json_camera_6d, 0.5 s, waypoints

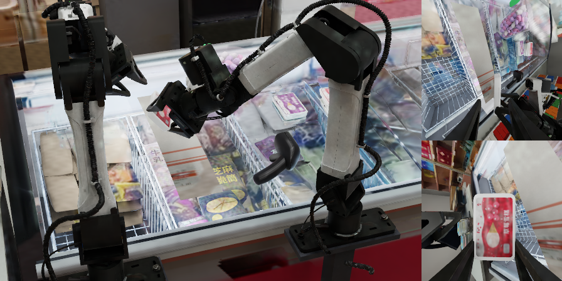R -106 -50 1486, -68 22 70, 64 65 42, 60. L -165 -118 1493, 58 42 70, 79 -51 -35, 44. Camera 1351, 0 -82 -58
{"right": {"position": [-0.106, -0.050, 1.486], "rotation": [0.364, -0.731, 0.577, 0.640, 0.646, 0.416], "gripper": 0.060}, "left": {"position": [-0.165, -0.118, 1.493], "rotation": [-0.210, -0.752, 0.624, 0.789, -0.507, -0.345], "gripper": 0.044}}

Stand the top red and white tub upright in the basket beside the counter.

{"right": {"position": [-0.108, -0.053, 1.486], "rotation": [0.374, -0.732, 0.570, 0.624, 0.653, 0.429], "gripper": 0.058}, "left": {"position": [-0.129, -0.091, 1.513], "rotation": [-0.173, -0.768, 0.616, 0.793, -0.480, -0.375], "gripper": 0.044}}
